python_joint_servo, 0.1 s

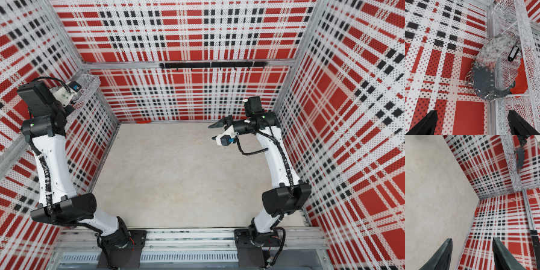R joints 8 94 109 -70 -62 -118, 327 -109 375, 14 91 -39, 47 29 83, 49. L joints 20 91 122 -43 -21 67, 387 510 511, 73 65 -20, 6 -36 -93, 83. Camera -121 -71 894, 64 1 -77, 0 -100 -2
right.servo_j([0.133, 1.642, 1.894, -1.223, -1.079, -2.055])
right.gripper.move(0.049)
left.servo_j([0.354, 1.590, 2.128, -0.750, -0.365, 1.174])
left.gripper.move(0.083)

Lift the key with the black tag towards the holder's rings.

right.gripper.move(0.050)
left.servo_j([0.346, 1.588, 2.132, -0.778, -0.372, 1.164])
